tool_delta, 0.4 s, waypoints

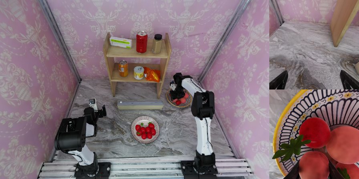R 328 846 621, -1 100 8, 98 -1 22, 44. L -270 804 515, -4 36 93, 100 -5 6, 94. Camera 885, 0 76 65, 100 0 0

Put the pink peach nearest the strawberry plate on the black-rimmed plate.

R475471425504507498494 L500500500
